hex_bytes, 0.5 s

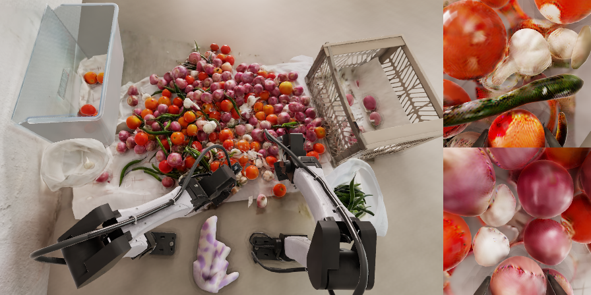R 260 803 210, 25 94 23, 93 -29 20, 44. L 7 806 151, 29 91 30, 64 4 -77, 40. Camera 837, 1 94 34, 100 -1 0

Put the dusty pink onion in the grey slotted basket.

7FD8187718027F97FE8DB7D57EE761800800800948
